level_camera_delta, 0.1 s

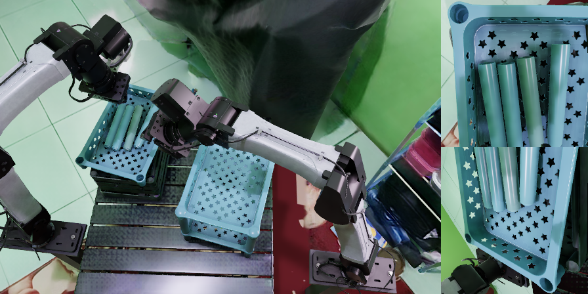R -151 754 427, -64 74 21, 71 67 -20, 50. L -250 754 549, 8 97 24, 96 0 -29, 35. Camera 984, 0 88 48, 100 0 0

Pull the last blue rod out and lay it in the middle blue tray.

R504482499502500503501 L500500500500500500501
